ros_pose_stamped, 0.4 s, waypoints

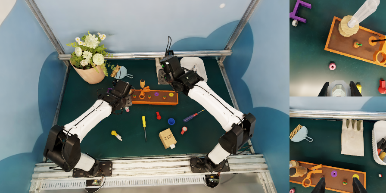R 417 -85 281, 74 9 -67, 8 -100 -4, 41. L 335 141 140, 49 -9 -87, 19 -96 20, 28. Camera -88 44 935, 49 -2 -87, -3 -100 1
right_pose: {position: {x: 0.4170, y: -0.0852, z: 0.2811}, orientation: {x: -0.913, y: -0.029, z: -0.406, w: 0.035}}
right_gripper: {position: 0.0407}
left_pose: {position: {x: 0.3348, y: 0.1407, z: 0.1402}, orientation: {x: 0.959, y: 0.120, z: 0.246, w: 0.076}}
left_gripper: {position: 0.0276}

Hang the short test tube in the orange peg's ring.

right_pose: {position: {x: 0.4081, y: -0.1215, z: 0.2701}, orientation: {x: -0.920, y: -0.004, z: -0.391, w: 0.012}}
right_gripper: {position: 0.0415}
left_pose: {position: {x: 0.3786, y: 0.0615, z: 0.1875}, orientation: {x: 0.852, y: -0.109, z: 0.501, w: 0.110}}
left_gripper: {position: 0.0000}
